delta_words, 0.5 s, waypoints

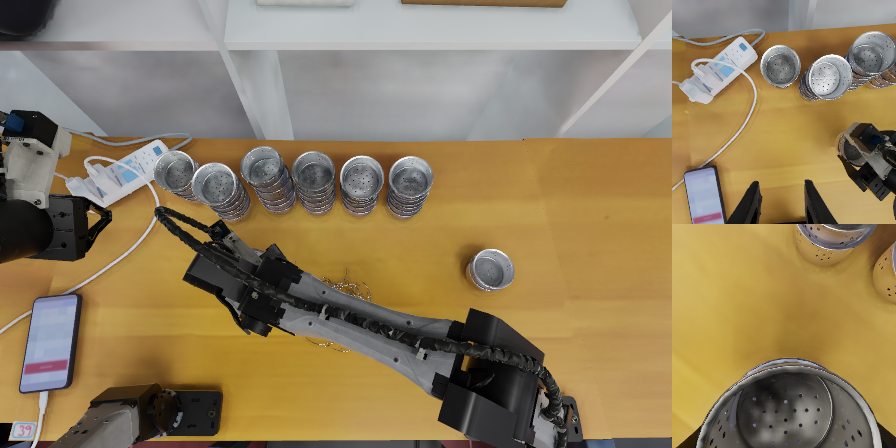R -148 628 138, -28 89 36, 78 -1 63, 76. L -308 403 162, 3 87 49, 100 1 -7, 33. Camera 699, 0 94 35, 100 0 0

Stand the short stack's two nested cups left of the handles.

R left 15 down 30 near 3 tipaway 1 ccw 1 close 6 L right 0 tipaway 0 open 1
